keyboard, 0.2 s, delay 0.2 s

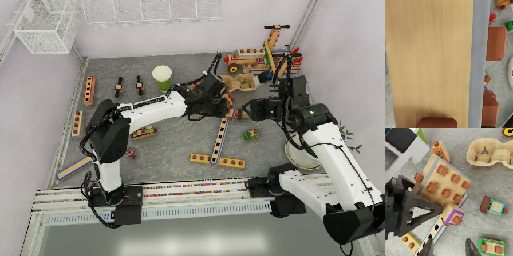R 185 618 411, -47 68 56, 88 30 38, 33. L 103 699 448, 54 78 32, 83 -43 -36, 43. Camera 844, -2 88 47, 100 2 0

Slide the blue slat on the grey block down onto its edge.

R> f1 x1 L> a4 f3 w1 k2 q5 l5 x43
